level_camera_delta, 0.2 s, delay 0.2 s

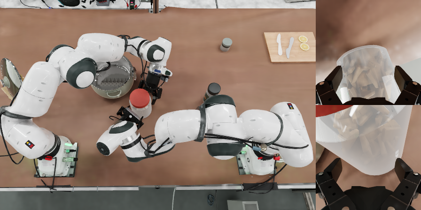R -121 1101 420, 30 64 71, 78 27 -57, 88. L -64 1103 487, -30 64 -71, 78 -27 -57, 88. Camera 1148, 0 92 39, 100 0 0

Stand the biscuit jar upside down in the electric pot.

R515501519500503498499 L488502484497502503501
